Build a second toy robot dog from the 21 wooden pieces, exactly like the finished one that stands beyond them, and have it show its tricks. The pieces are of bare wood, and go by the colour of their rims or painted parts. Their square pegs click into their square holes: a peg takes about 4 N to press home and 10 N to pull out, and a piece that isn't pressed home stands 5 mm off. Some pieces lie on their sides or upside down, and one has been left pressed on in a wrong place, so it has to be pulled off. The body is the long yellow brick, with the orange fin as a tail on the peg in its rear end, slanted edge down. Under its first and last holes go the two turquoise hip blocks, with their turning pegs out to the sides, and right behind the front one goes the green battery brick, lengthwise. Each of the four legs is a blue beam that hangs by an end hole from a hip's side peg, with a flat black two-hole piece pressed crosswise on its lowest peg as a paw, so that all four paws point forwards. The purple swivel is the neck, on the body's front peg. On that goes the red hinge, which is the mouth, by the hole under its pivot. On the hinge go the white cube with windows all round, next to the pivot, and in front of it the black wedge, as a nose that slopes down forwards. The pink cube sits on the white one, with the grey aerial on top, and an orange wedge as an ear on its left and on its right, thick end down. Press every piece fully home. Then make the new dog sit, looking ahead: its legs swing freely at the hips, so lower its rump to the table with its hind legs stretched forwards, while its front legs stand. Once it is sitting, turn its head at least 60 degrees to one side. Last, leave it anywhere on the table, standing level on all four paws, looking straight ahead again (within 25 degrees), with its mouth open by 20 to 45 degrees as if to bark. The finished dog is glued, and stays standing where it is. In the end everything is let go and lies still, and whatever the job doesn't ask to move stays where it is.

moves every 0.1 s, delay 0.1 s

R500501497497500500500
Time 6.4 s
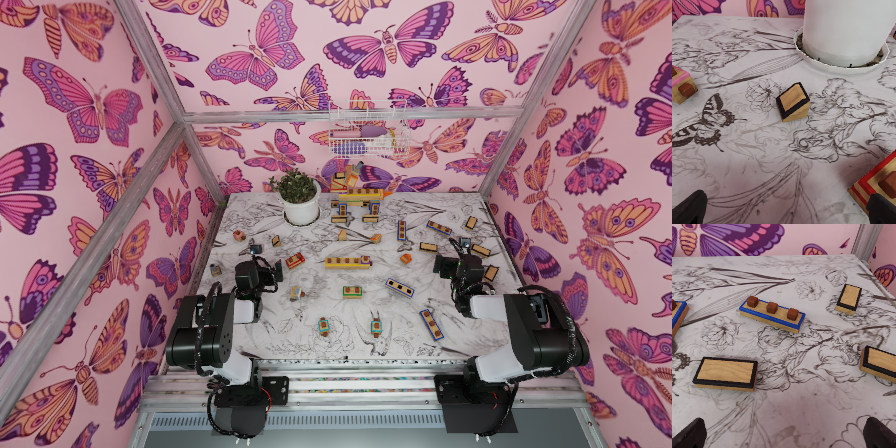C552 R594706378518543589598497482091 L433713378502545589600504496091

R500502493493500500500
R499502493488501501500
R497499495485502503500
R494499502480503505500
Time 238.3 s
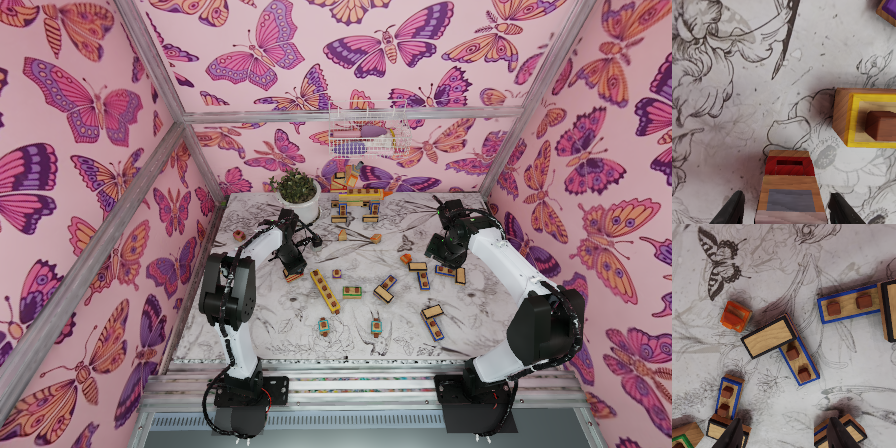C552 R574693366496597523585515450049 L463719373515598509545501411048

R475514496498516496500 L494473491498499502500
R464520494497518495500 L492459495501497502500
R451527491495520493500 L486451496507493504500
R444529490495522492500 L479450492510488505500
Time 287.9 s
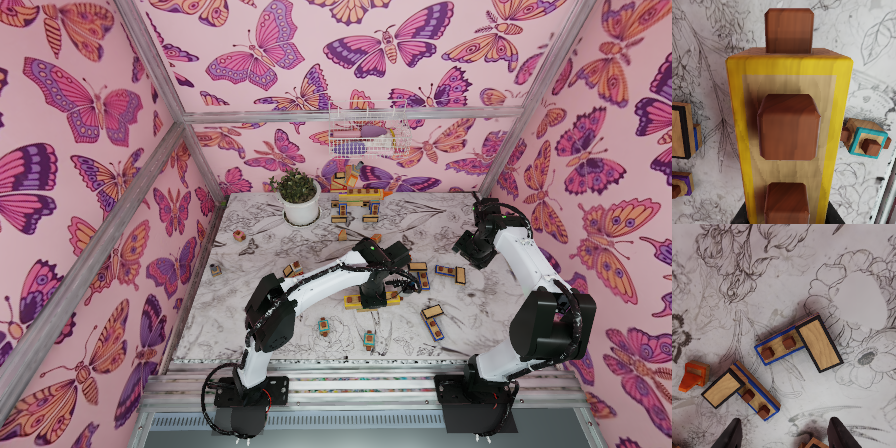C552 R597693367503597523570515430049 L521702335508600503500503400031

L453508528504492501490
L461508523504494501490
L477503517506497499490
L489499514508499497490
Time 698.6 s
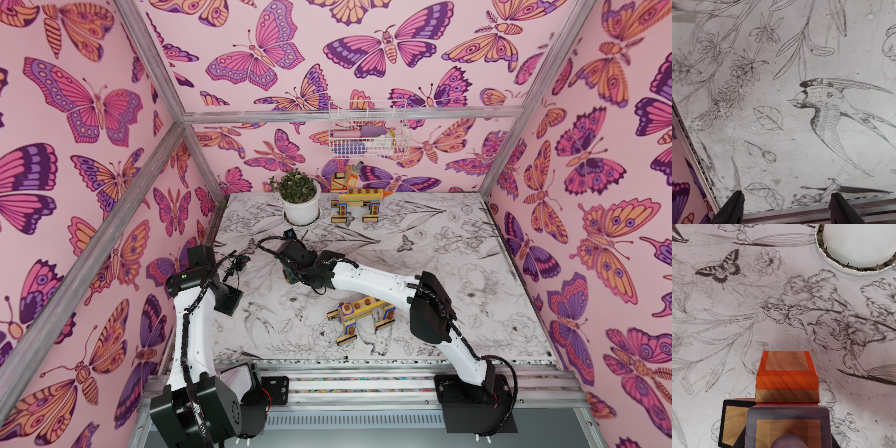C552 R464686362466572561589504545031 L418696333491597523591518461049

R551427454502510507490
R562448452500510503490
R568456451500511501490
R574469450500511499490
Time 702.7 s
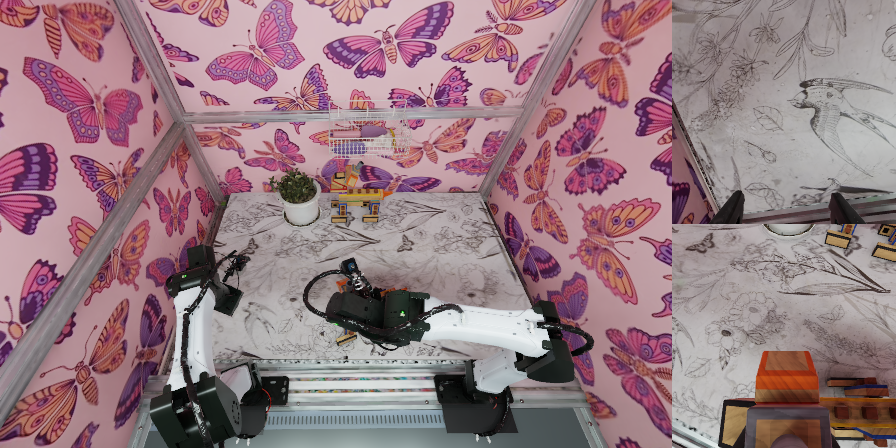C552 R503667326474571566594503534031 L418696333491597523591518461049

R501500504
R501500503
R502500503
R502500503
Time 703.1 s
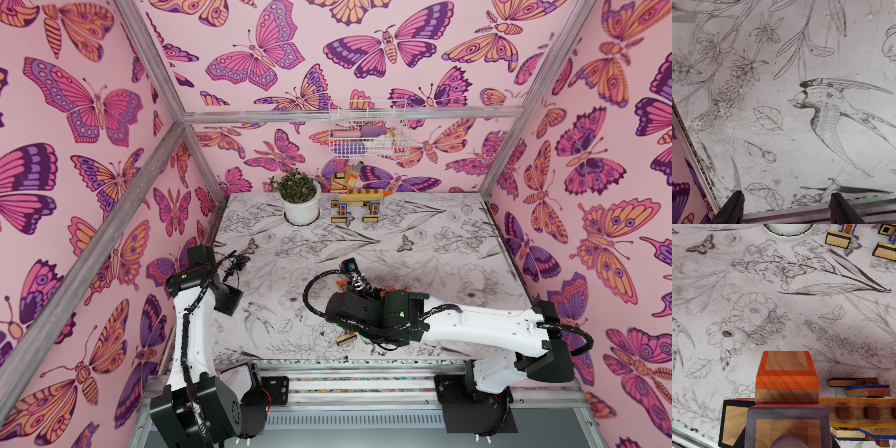C552 R502667326474571566594503534031 L418696333491597523591518461049

R502500503
R501500502
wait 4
R499503500500501499490
R499505500500501498490
R498508500499500497490
R498508500499500497490
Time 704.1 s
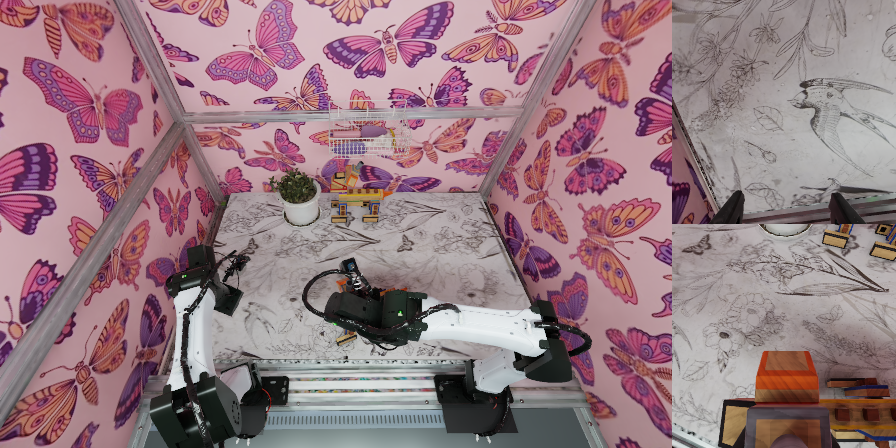C552 R502668327475570567595502532031 L418696333491597523591518461049

R499506499
R499506499
R499506499
R499506499
R499506498
R499506498
R499506498
R500506499
R500506498
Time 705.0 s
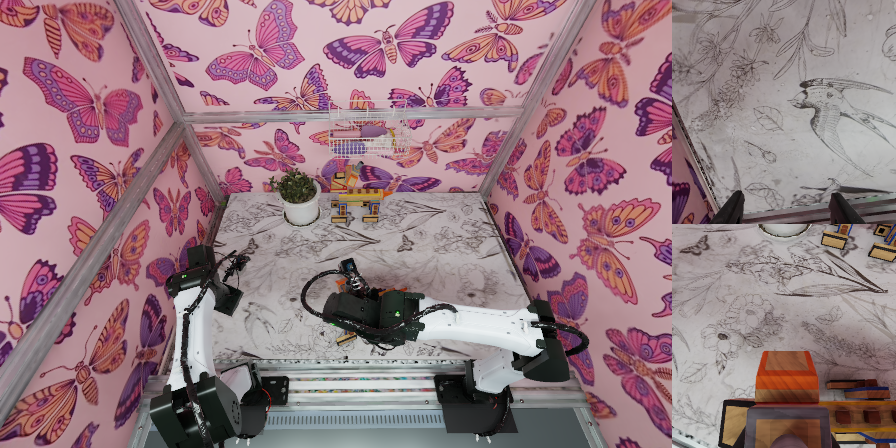C552 R502668327476570567595502532031 L418696333491597523591518461049

R500506498498499498490
R500505497498499498490
R501505497498499498490
R501505497
R501505498
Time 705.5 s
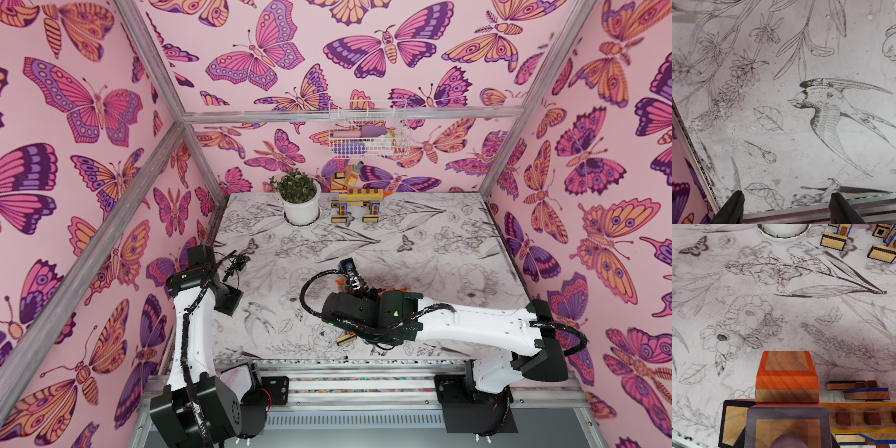C552 R502668327476570568595501532031 L418696333491597523591518461049

R501505498
R502499496498499500490
R503493494499498502490
R503493494499498502490
R503493496
R504493496
R503493496
R503493496
R504493496
R503493496
R503494496
R503494498
R501493500
R500493500
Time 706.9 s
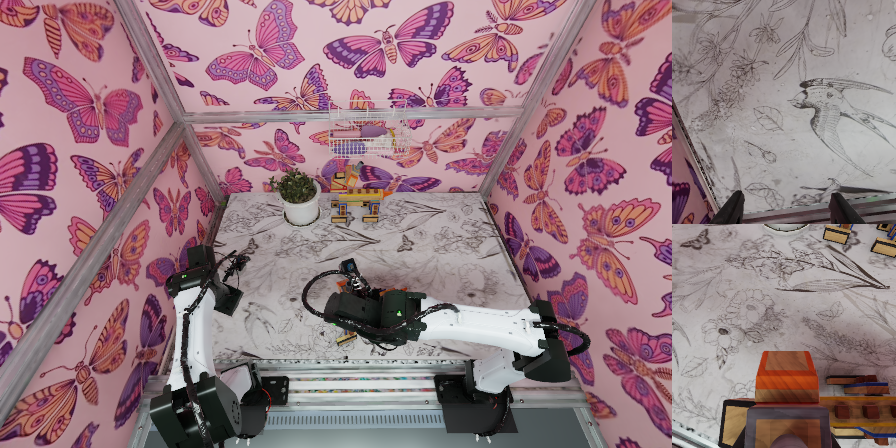C552 R503668326476572565594502533031 L418696333491597523591518461049

R499494502
R498494503502501502490
R498494503502501502490
R498495503502501502490
R498495503502501502490
R498495503502501502490
R499495503
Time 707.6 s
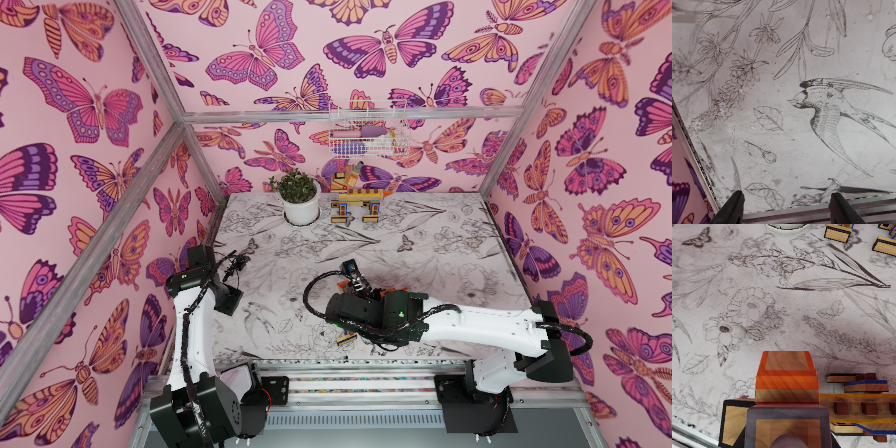C552 R503668326475572565594502533031 L418696333491597523591518461049

R499496503
R500496502
R500498502
R500498501
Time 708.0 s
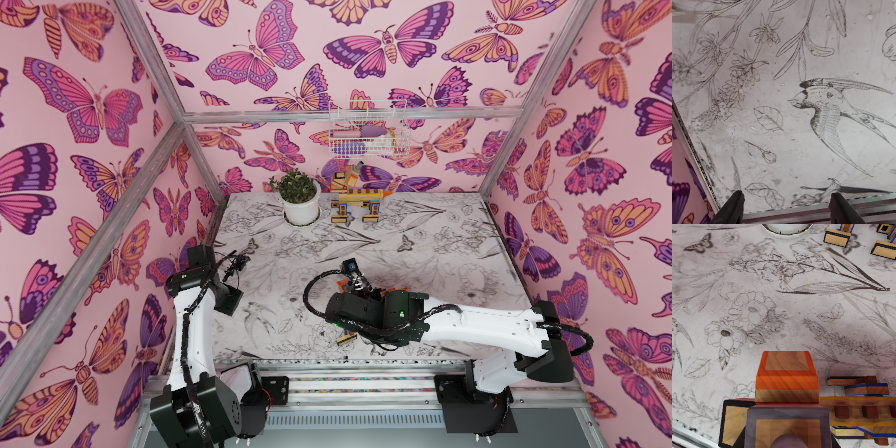C552 R503667326475571566594503533031 L418696333491597523591518461049

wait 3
R499503500500500499490
R498506500499500498490
R497509500
R497511500499500497490
R497511500499500497490
R497511500499500497490
R497511500499500497490
R497511500499500497490
R497511500499500497490
R497511500499500497490
R498510500499500497490
R499508500
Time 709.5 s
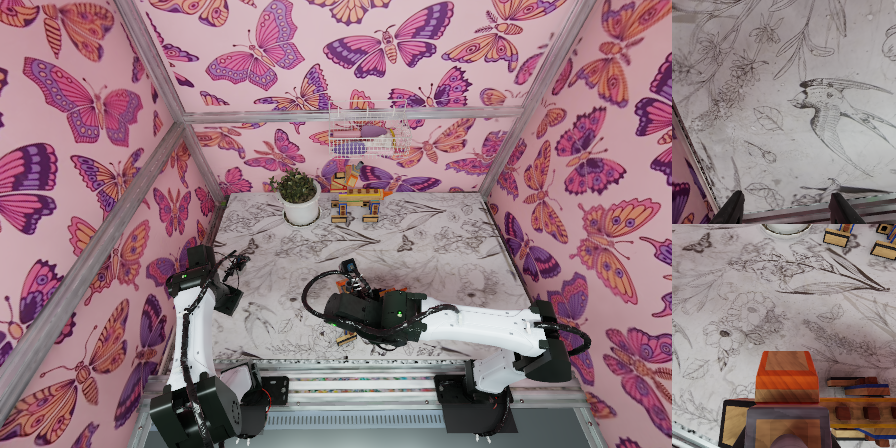C552 R502668326476571566594502533031 L418696333491597523591518461049

R500505500
R500503500
R500503500
R500503500
R500502500
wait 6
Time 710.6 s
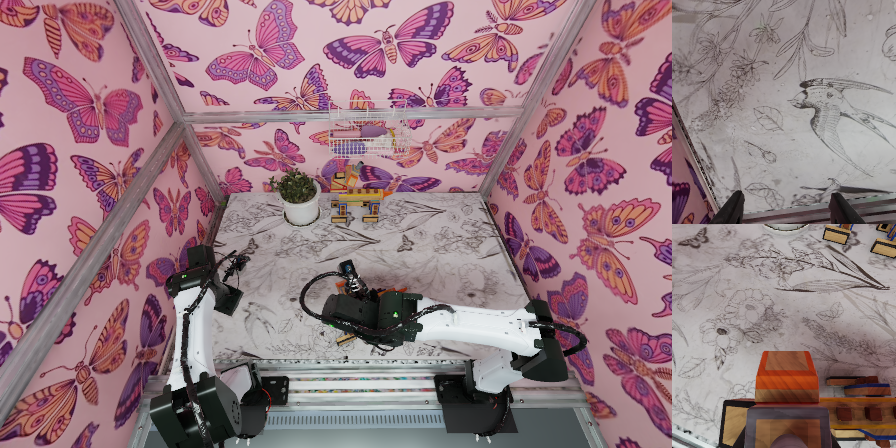C552 R502670326477571566594501533031 L418696333491597523591518461049

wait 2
R505517495495498494490
R510532490490496488490
R514541486488495484490
R518549482485494480490
R518544482487494481490
R517544482487495481490
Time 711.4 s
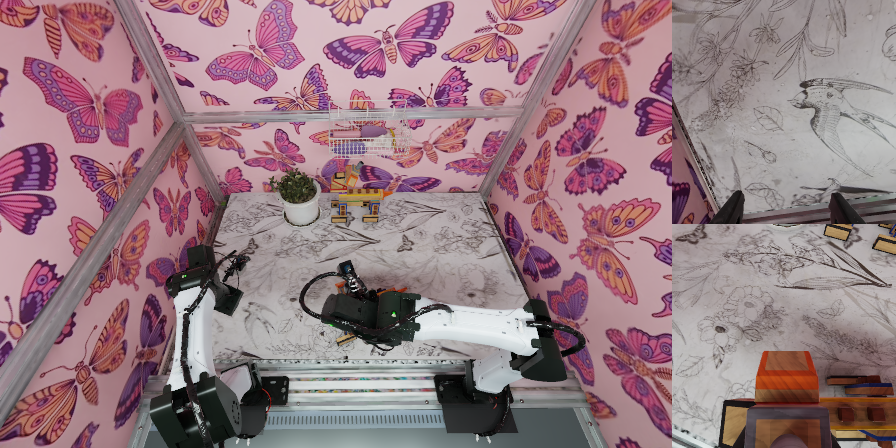C552 R502671327477572565594500533031 L418696333491597523591518461049

R517544482487495481490
R518544482487495482490
R508520492494497492490
R499496501501500503490
R499497501
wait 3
R500498499499499503490
R501497500498498504490
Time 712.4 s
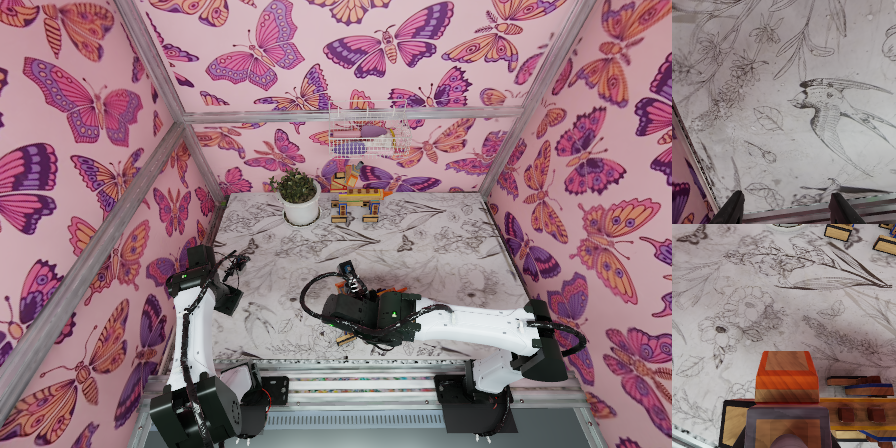C552 R502671327476572565594501533031 L418696333491597523591518461049

R503494500497498506490
R504492501497499507490
R508489502497499509490
R510485503497499511490
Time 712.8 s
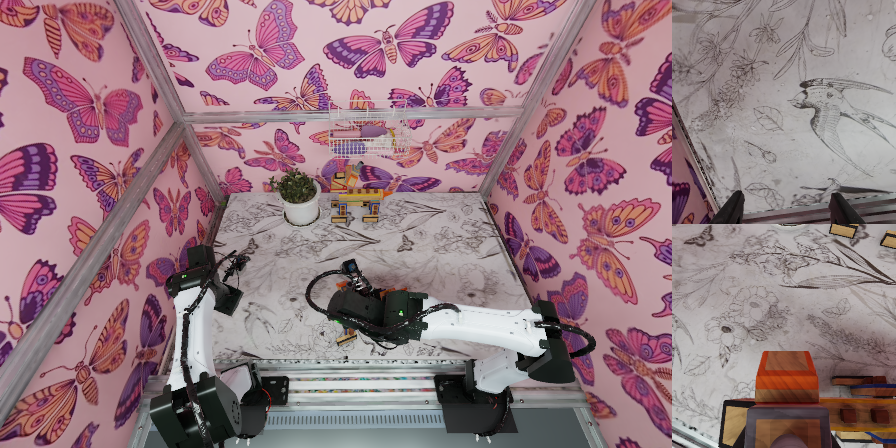C552 R503671327472572563594506534031 L418696333491597523591518461049

R516482504497498511490
R520479505497498511490
R523478506498498511490
R525479507499497510490
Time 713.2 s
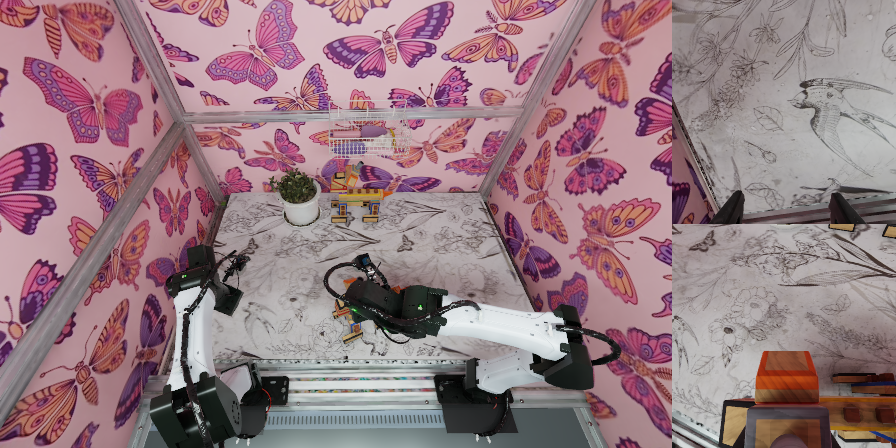C552 R509670329467573560593515533031 L418696333491597523591518461049

R525482508500497509490
R524484509500496509490
R522486508500496511490
R519485507499495513490
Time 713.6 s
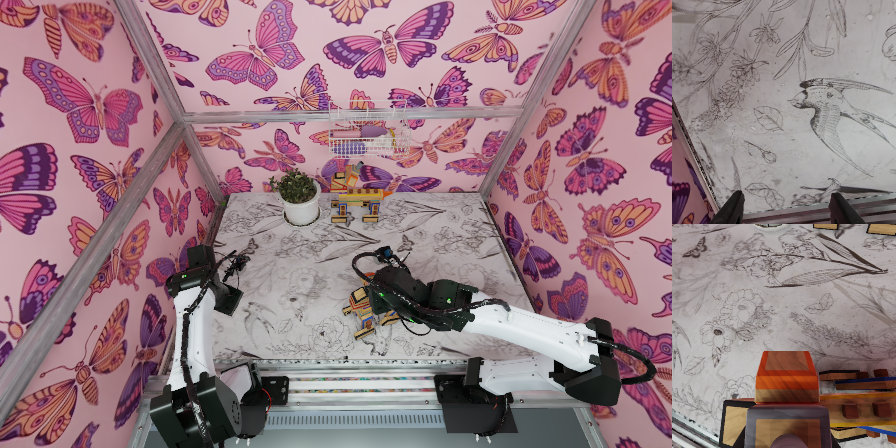C552 R519669333464573558593520532031 L418696333491597523591518461049

R516484506500495514490
R512481505500494515490
R509481505501494516490
R508480505502494516490
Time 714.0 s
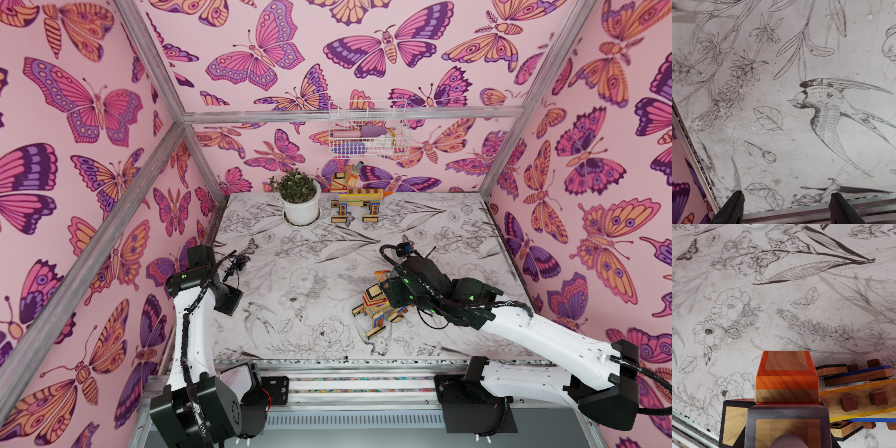C552 R529672336461574555592527529031 L418696333491597523591518461049

R507480506503495516490
R506479506503495515490
R504479506504495514490
R502479506505496513490
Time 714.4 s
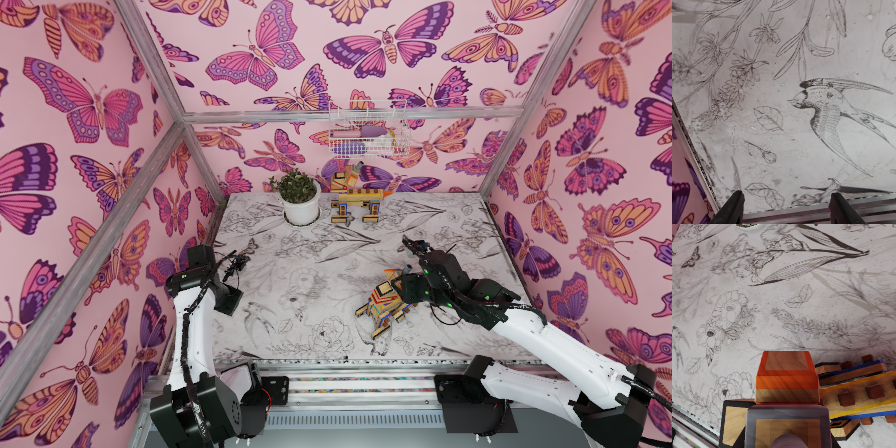C552 R537673338455572553589536526031 L418696333491597523591518461049

R499478505506496512490
R498478505506496510490
R496478504506496508490
R495478504506497507490
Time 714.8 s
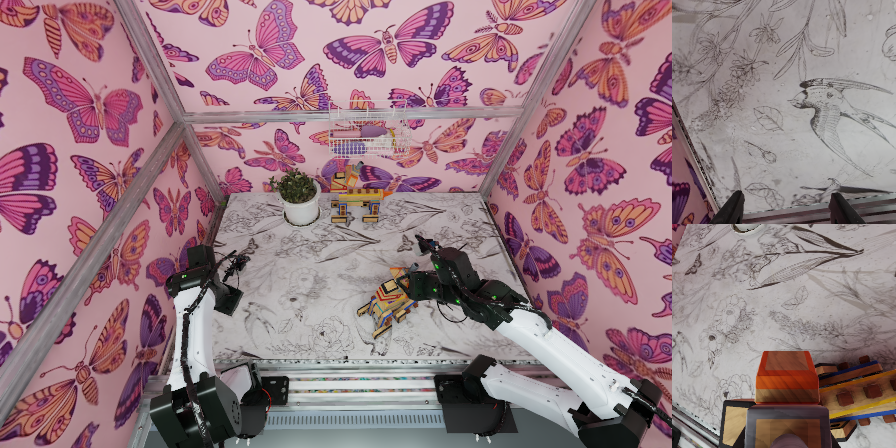C552 R541674340452571552588542524031 L418696333491597523591518461049

R494477503507497507490
R493477503507497507490
R493477503507497507490
R492477502507497507490
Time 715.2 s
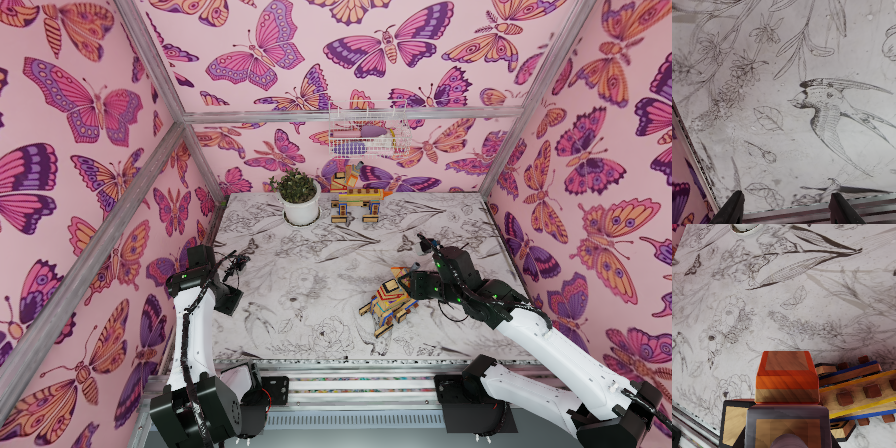C552 R542675341452571552587543524031 L418696333491597523591518461049

R492476502507497507490
R492476502507497507490
R492477503507497506490
R493480504506498505490
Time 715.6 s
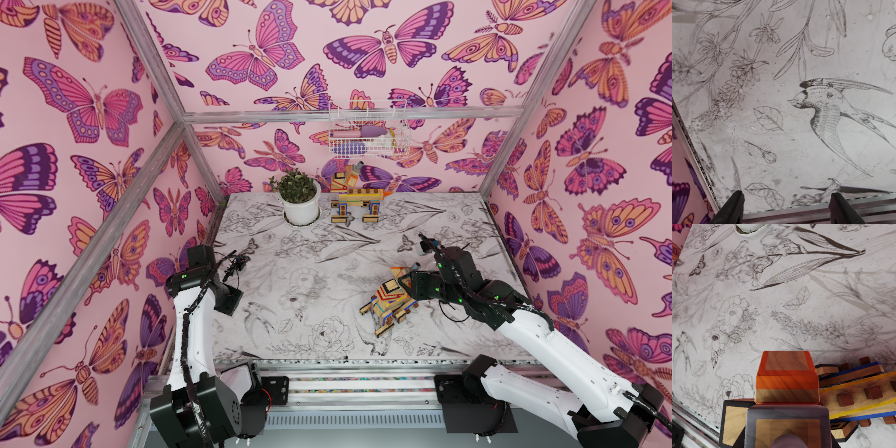C552 R542673340450569552586544525031 L418696333491597523591518461049

R494483505505499504490
R496486504504500503490
R498488504504500502490
R499491503503500502490
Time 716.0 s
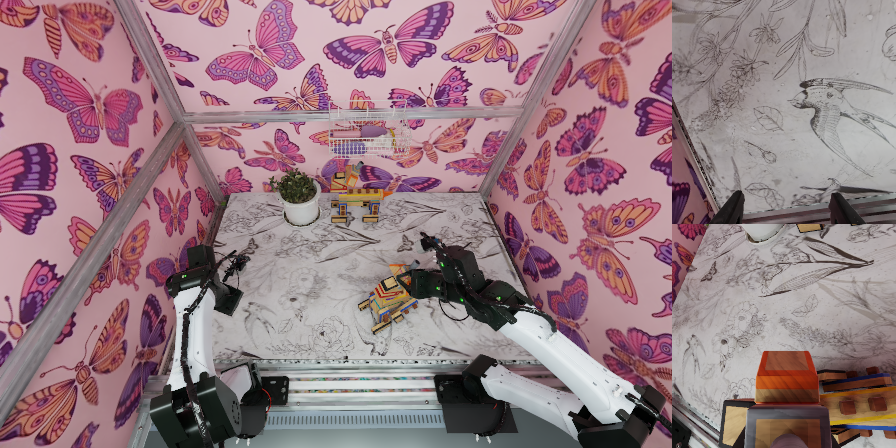C552 R541671341447566553585546528031 L418696333491597523591518461049

R500495501
hold
hold
hold
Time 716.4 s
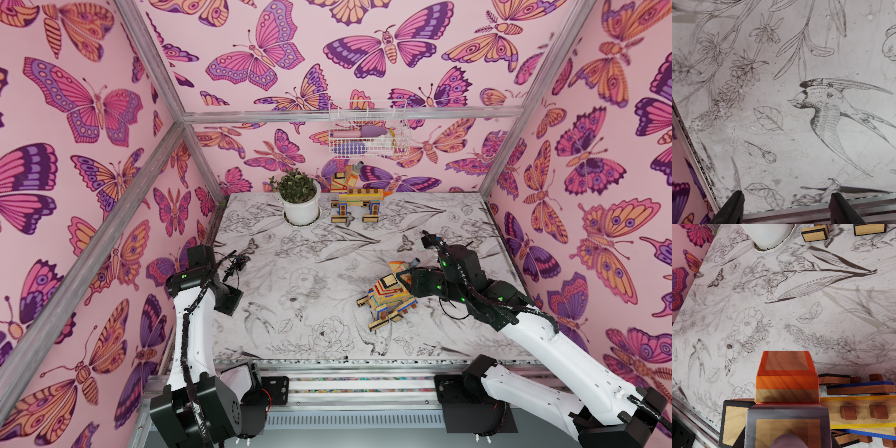C552 R540669341446564555584546529031 L418696333491597523591518461049

hold
R499502501500497499490
R498502502500493499490
R498505503500495500490
R499509504
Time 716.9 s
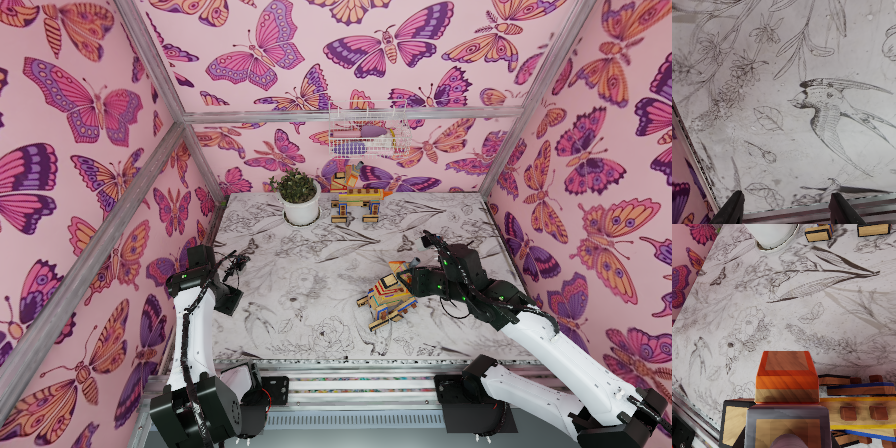C552 R540668341444563554583546532031 L418696333491597523591518461049

R498513502
R498518501
R499522500497500498490
R500526499496500498490
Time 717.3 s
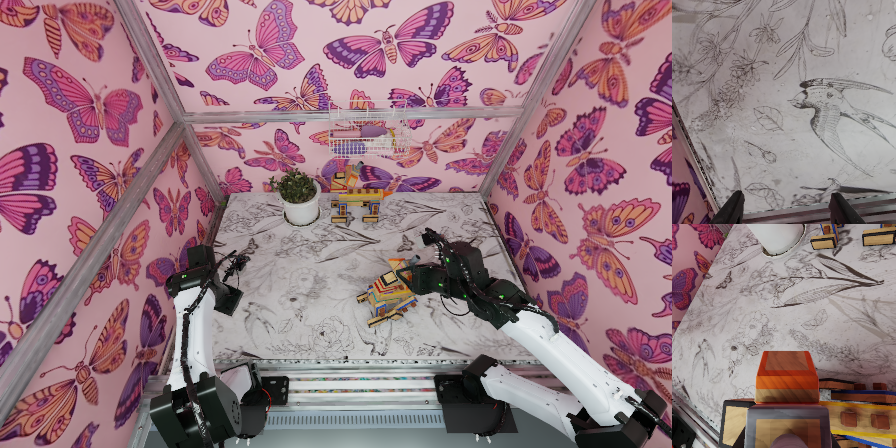C552 R540667342442561554582547534031 L418696333491597523591518461049

R501525498496500497490
R502525499496500497490
R503523499497500497490
R504524499497501497490
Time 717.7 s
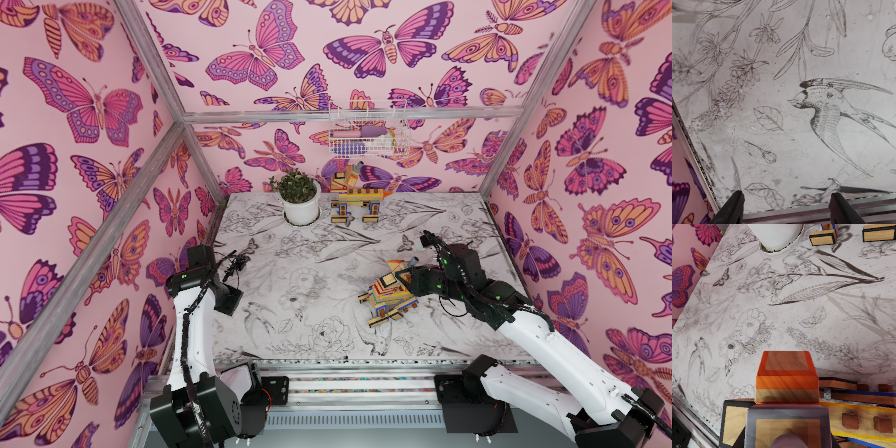C552 R540670343443562554582546535031 L418696333491597523591518461049

R503523498497501496490
R502522496497501496490
R502519496497501496490
R502519496496501497490
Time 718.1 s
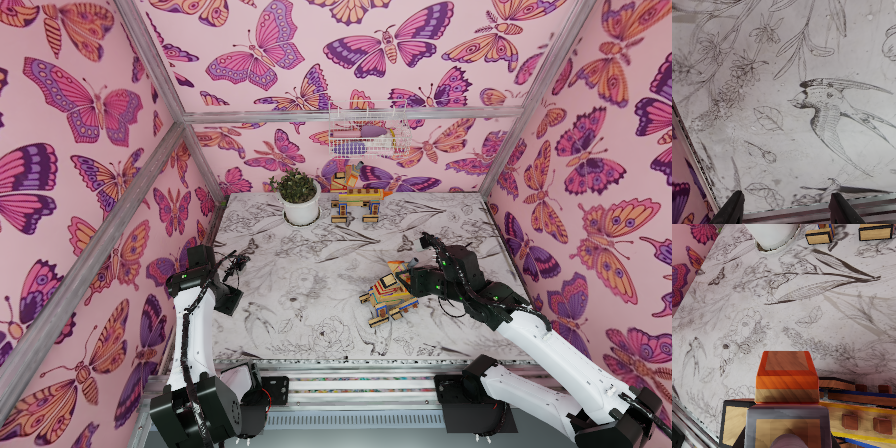C552 R540672343444562555583545534031 L418696333491597523591518461049

R503517497496500498490
R505516498495500500490
R504516498495500499490
R503516496495500499490
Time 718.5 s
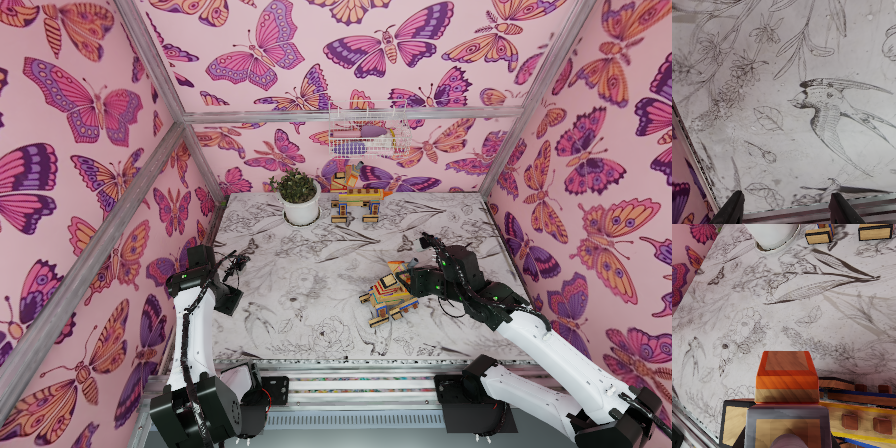C552 R541672343444562555583545534031 L418696333491597523591518461049

R501516495496499499490
R501516495496499499490
R500516495496499499490
R500516494496499498490
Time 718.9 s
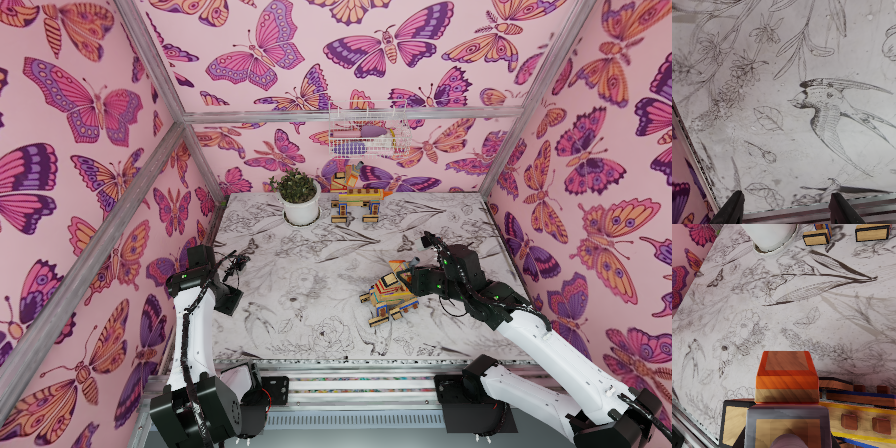C552 R541672344444562555583545533031 L418696333491597523591518461049

R501514495496499498490
R501510496497500499490
R501510496497500499490
R501510497496500499490
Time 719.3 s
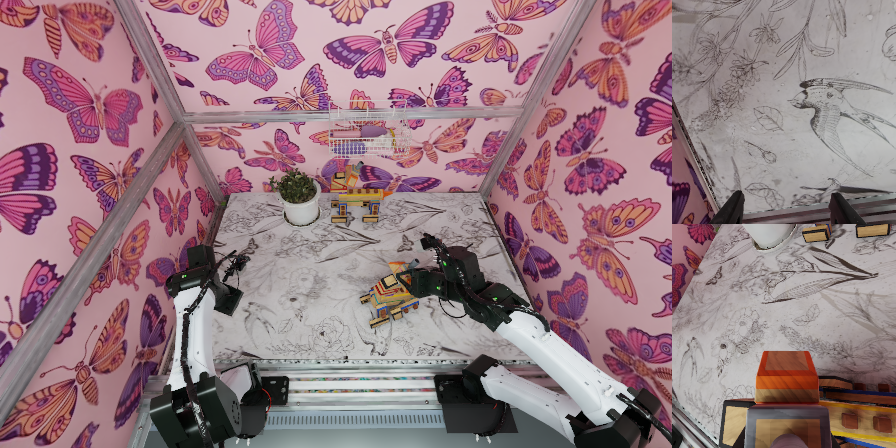C552 R541673343444562555583546533031 L418696333491597523591518461049

R501509497496500498490
R500509497496500498490
R500509497496500498490
R501509497496500498490
R501509497496500498490
R501508497496500498490
R501507497497500499490
R501506497497500499490
R501505496
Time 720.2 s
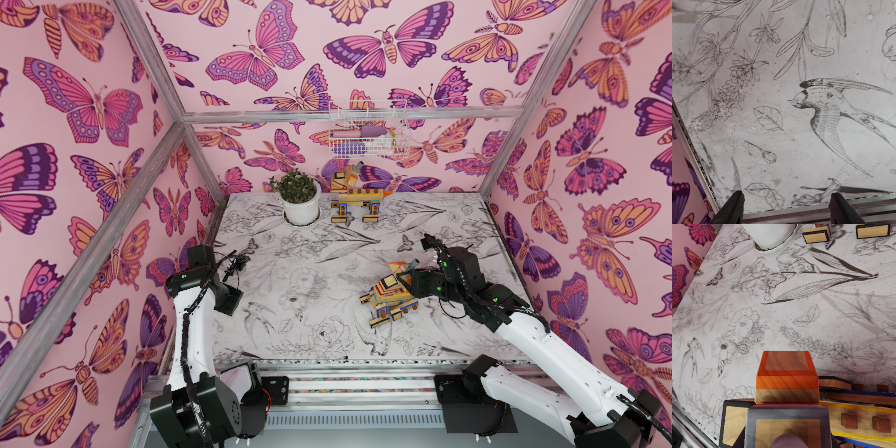C552 R541674343444562555583546533031 L418696333491597523591518461049

R501504497
R501501497
R501500497
R501500497
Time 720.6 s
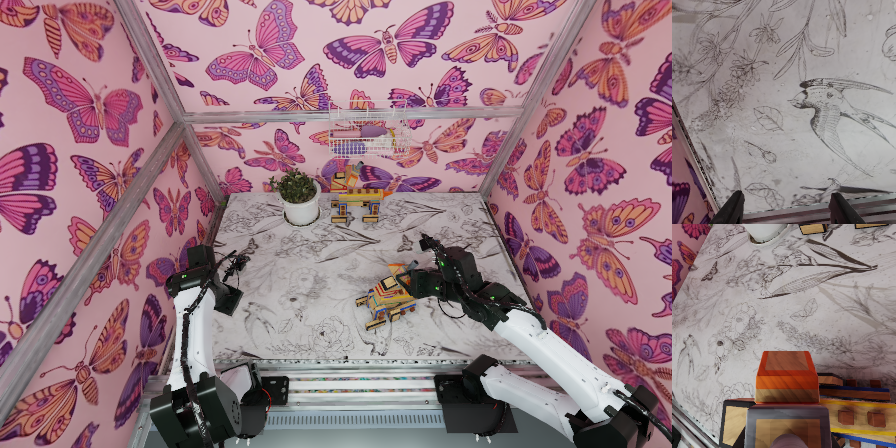C552 R541675343445564553583546532031 L418696333491597523591518461049

R501500498
R501500498
R500500498
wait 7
R500500500500500500519
R500500500500499500519
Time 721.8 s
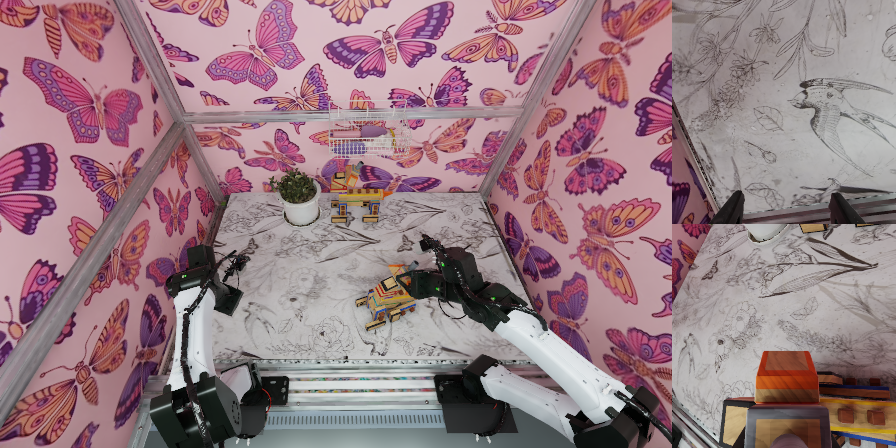C552 R541675343444564553583546532031 L418696333491597523591518461049

R500500500500500500517
R502498504
R503497506503502499500
R503497506503502499500
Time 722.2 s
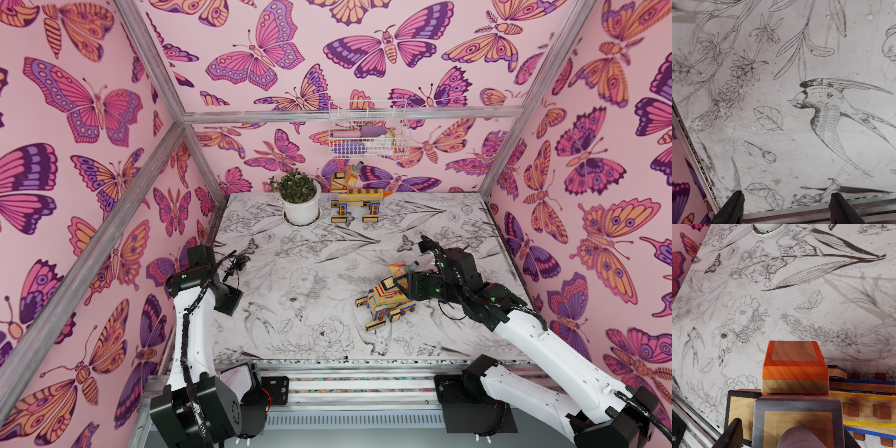C552 R541676341443565550582547533048 L418696333491597523591518461049

R503497505503502499500
R502497505503502500500
R502497505
R501498504
R500499503
hold
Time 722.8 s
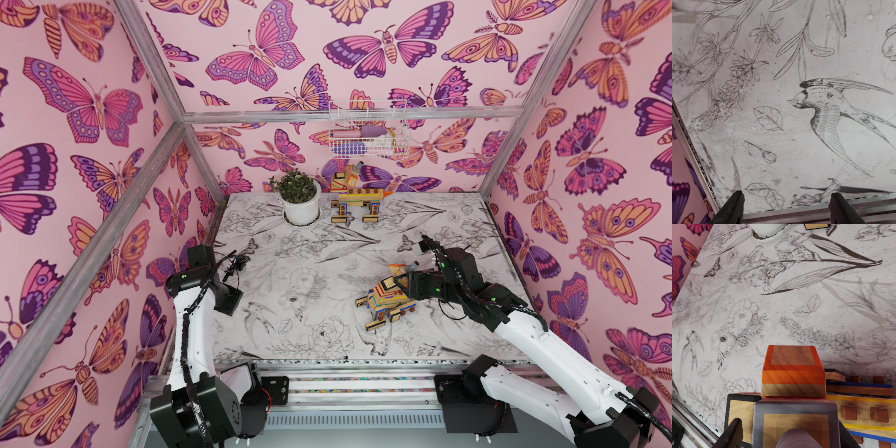C552 R541676342444564552583546532048 L418696333491597523591518461049

hold
hold
hold
hold
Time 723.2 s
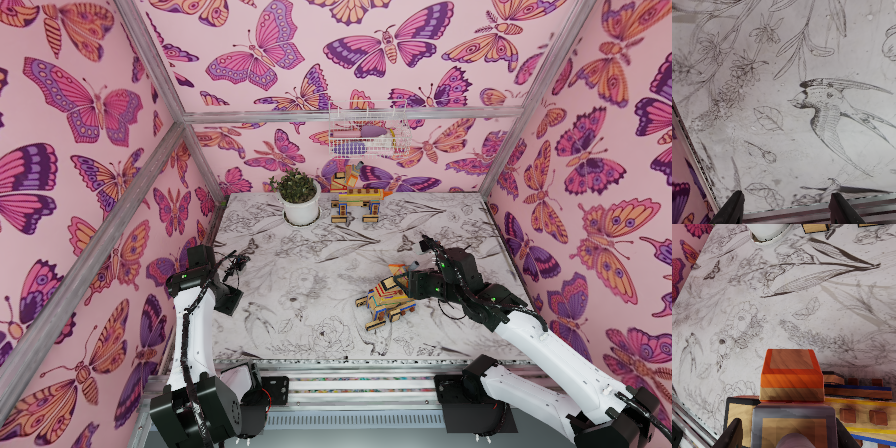C552 R541675343444564553583546532048 L418696333491597523591518461049

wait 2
R500500500499499500460
R500500500499499500460
R500500499499499500470
R499500499500499500470
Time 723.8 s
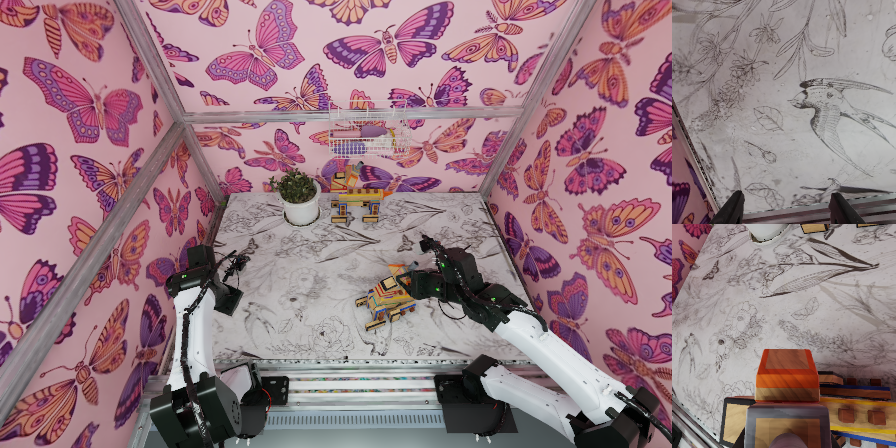C552 R541676343444564553583546532031 L418696333491597523591518461049

R499500499500499500470
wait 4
R496498498503493501490
R492495496506486503490
R491494494509479506490
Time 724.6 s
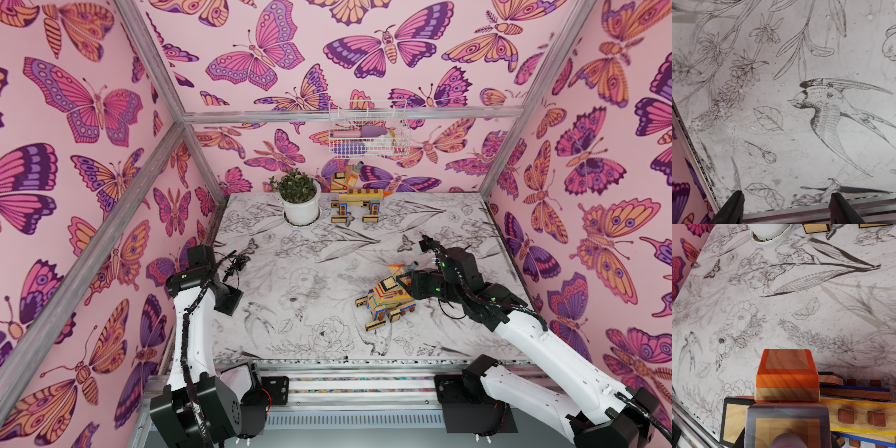C552 R541675343443563552582545535031 L418696333491597523591518461049

R489494493513474507490
R490493490516468508490
R490493488519463508490
R491494488520461508490
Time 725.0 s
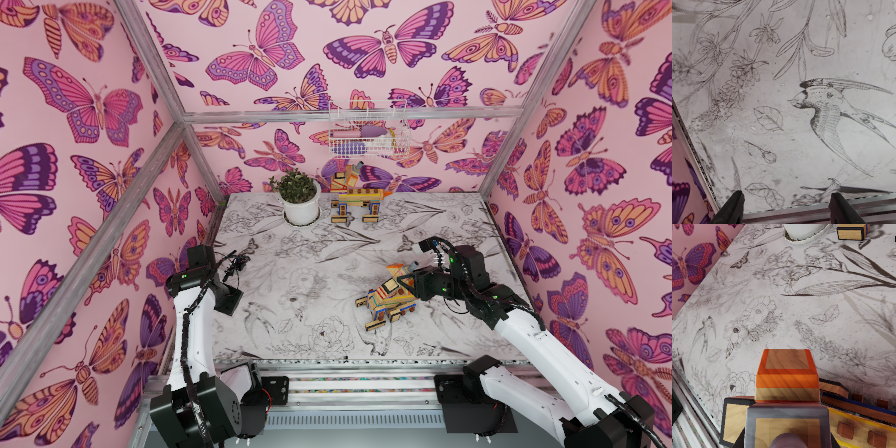C552 R541675343430556545571544555031 L418696333491597523591518461049

R492495488521461508490
R494497488519463508490
R495498488518465507490
R496499489515469506490
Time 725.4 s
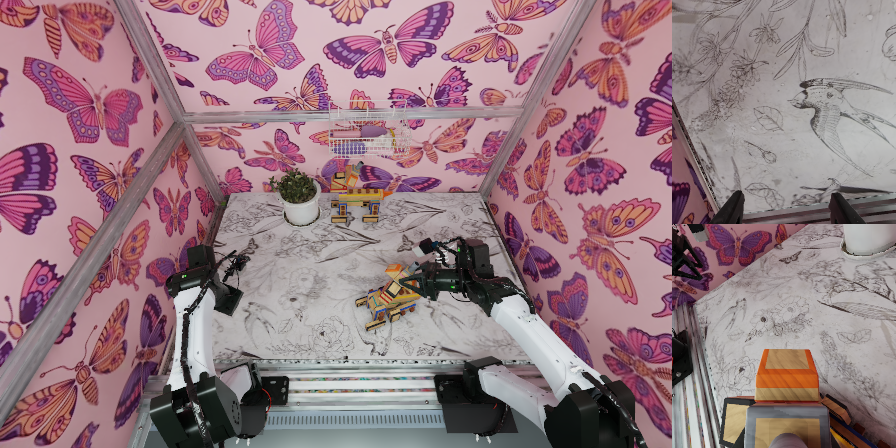C552 R540675342415544527545536582031 L418696333491597523591518461049

R498500489513473504490
R499500489512476504490
R499501490510478503490
R500501490509479503490
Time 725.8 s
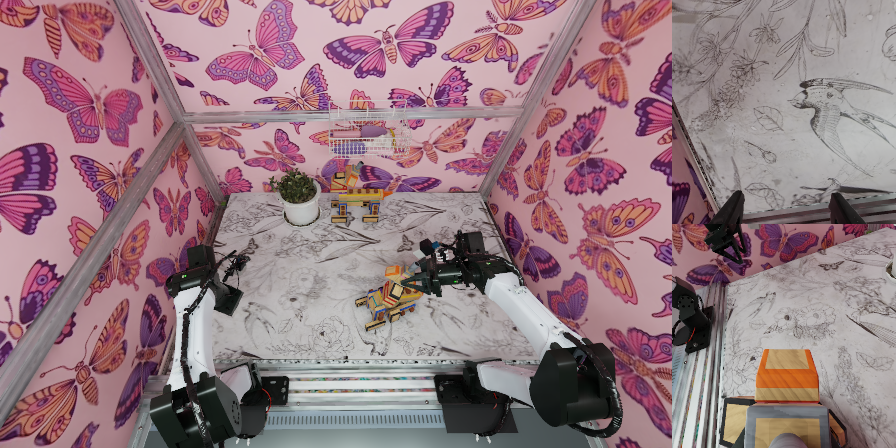C552 R540675342408538510521526594031 L418696333491597523591518461049

R500500490508481503490
R500500490507482503490
R500500491507483502490
R500500493505485502490
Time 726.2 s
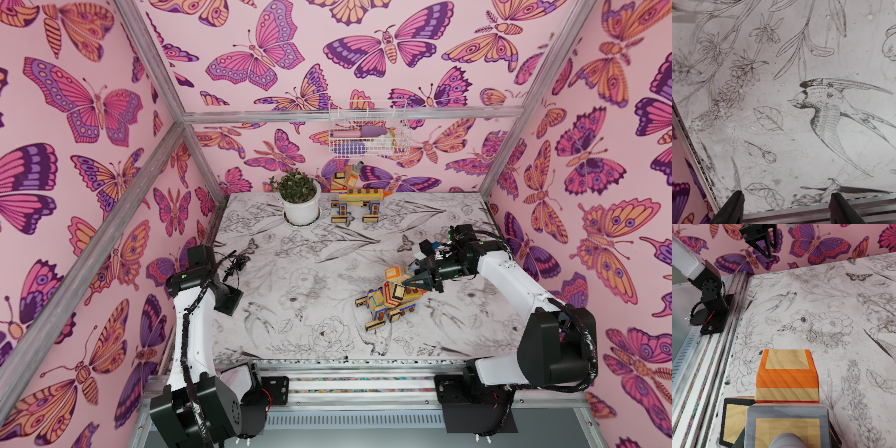C552 R540675341406535496502517598031 L418696333491597523591518461049

R500500495504487502490
R500500496503490501490
R500501497501493501490
R500501499500495500490
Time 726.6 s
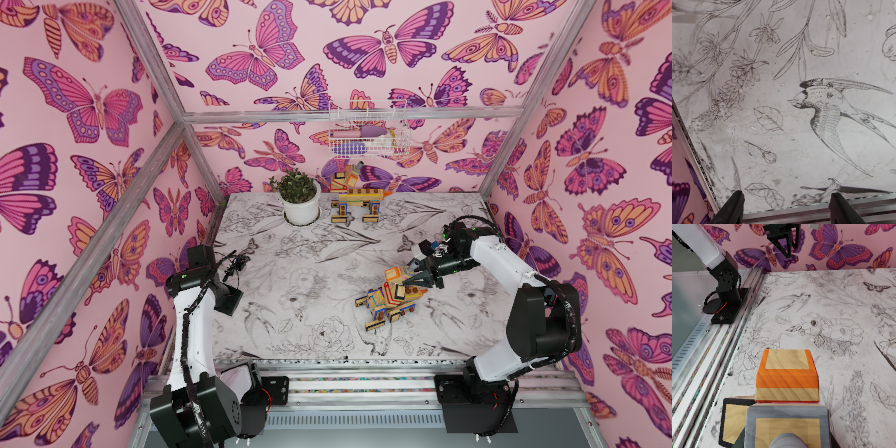C552 R540674341407534487490511599031 L418696333491597523591518461049

R500501500499497500490
hold
hold
hold
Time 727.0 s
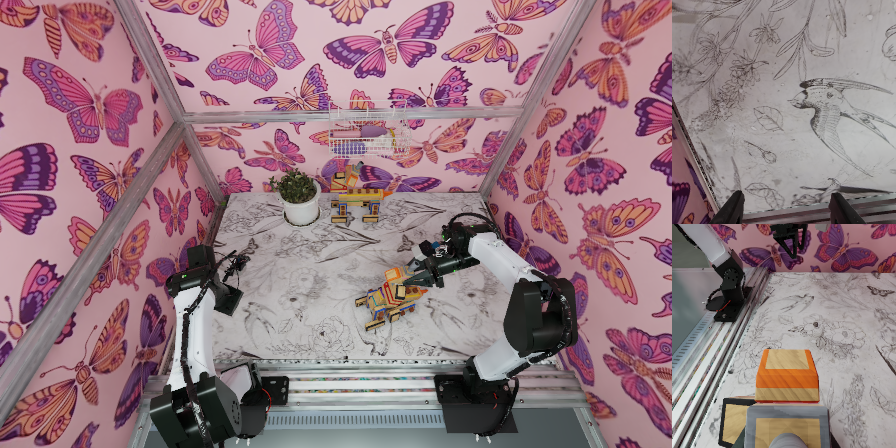C552 R540674341407533485487509599031 L418696333491597523591518461049

R500501500497499499490
hold
hold
hold
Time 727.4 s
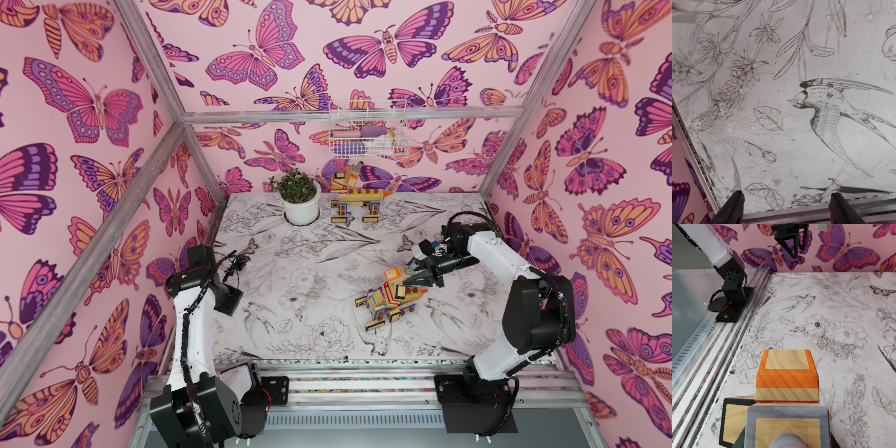C552 R540675341407533484487510599031 L418696333491597523591518461049

hold
hold
R500501500500500499519
R500501500500500500519
R500501500500500500517
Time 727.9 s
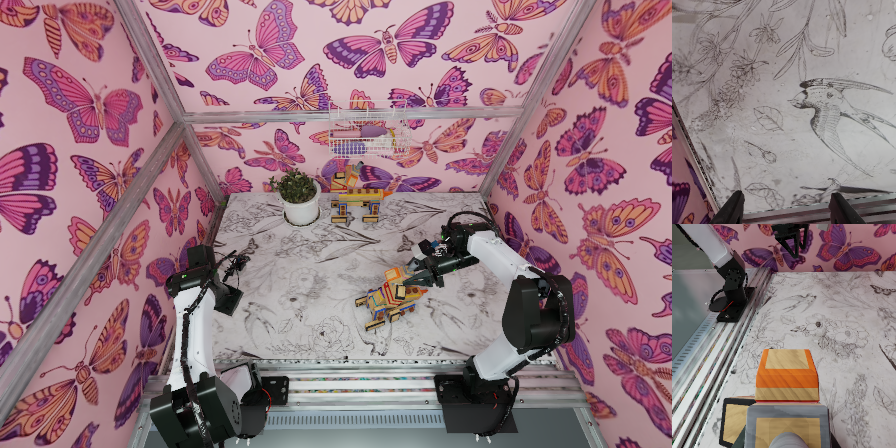C552 R540675341407534484486510599040 L418696333491597523591518461049

hold
R500498498
R500498498
R500498498
R500498498
R500498498
R500498498
R500498498
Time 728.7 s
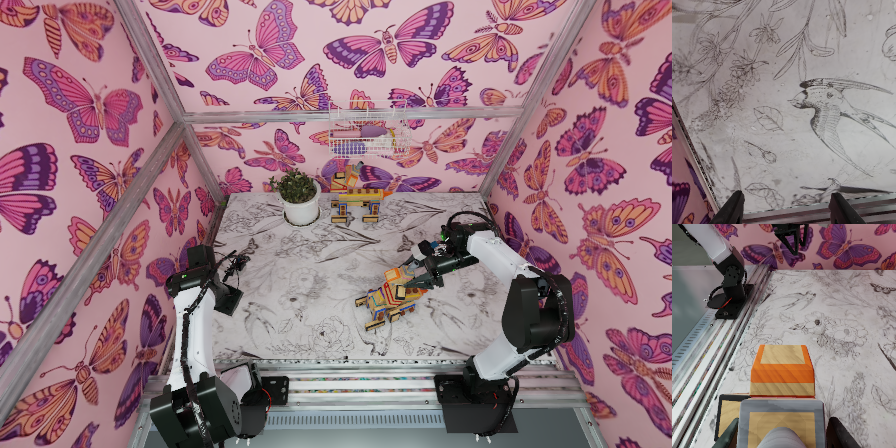C552 R540675342407534484486509599048 L418696333491597523591518461049

R499498499
hold
hold
hold
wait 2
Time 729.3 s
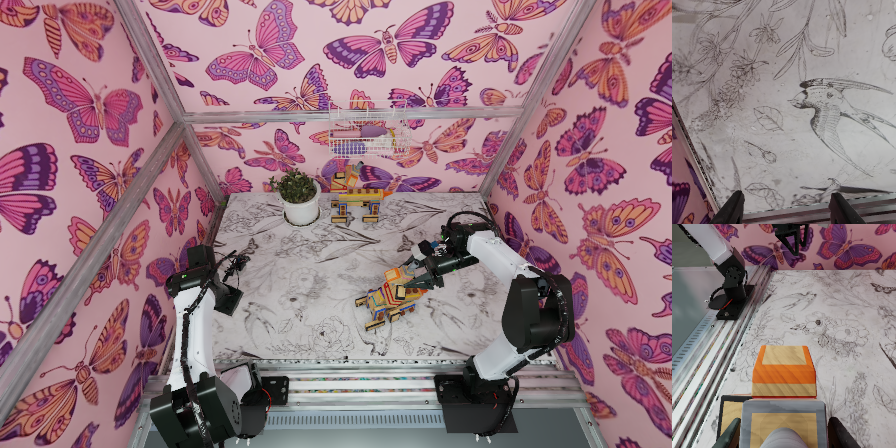C552 R540675342407534483486510598048 L418696333491597523591518461049

hold
hold
hold
R500500499500500499460
